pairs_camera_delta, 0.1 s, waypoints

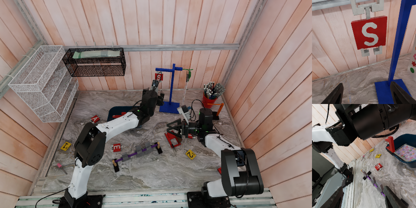R 65 118 774, -100 0 7, 7 -21 98, 61. L -6 -77 900, 17 -62 77, 98 22 -3, 71. Camera 893, 0 -64 -77

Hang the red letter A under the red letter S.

R: position x=-1 y=+1 z=+0 rotation rx=-0.1 ry=+0.5 rz=+0.0 grip=+1 | L: position x=-51 y=-6 z=-19 rotation rx=-3.0 ry=+2.4 rz=+1.1 grip=+1
